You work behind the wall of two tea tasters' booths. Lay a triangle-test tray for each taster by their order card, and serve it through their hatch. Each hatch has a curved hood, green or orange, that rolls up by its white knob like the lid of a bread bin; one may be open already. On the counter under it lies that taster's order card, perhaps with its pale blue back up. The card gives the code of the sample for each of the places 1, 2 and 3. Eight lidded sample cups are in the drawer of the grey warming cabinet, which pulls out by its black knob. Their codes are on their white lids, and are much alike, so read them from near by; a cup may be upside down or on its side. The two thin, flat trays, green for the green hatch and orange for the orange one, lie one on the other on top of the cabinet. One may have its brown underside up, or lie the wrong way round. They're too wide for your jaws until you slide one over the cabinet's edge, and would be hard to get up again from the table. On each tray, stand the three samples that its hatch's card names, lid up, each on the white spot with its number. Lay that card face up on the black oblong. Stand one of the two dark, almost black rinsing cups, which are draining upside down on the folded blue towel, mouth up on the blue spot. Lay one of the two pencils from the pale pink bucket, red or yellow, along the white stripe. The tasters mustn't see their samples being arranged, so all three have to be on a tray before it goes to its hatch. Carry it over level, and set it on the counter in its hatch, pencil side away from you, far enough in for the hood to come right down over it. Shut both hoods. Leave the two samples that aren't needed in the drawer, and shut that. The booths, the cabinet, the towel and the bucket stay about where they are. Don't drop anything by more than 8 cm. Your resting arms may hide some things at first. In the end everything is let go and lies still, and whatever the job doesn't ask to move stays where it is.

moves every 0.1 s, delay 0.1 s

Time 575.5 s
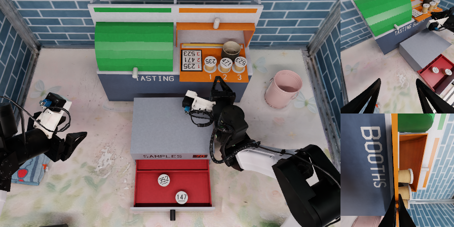C563 R535669365500499600496400499005 L438651317545563563581501441071

R498502510
R498501507
R498501504
R498501502
R498501502
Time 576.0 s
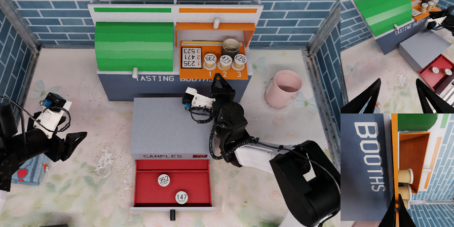C563 R535669367500499600496400499005 L438651317545563563581501441071

R498501502
R499501501
hold
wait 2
R500501500500501500522 L500500500500500500495
R500501500500501500522 L500500500500500500495
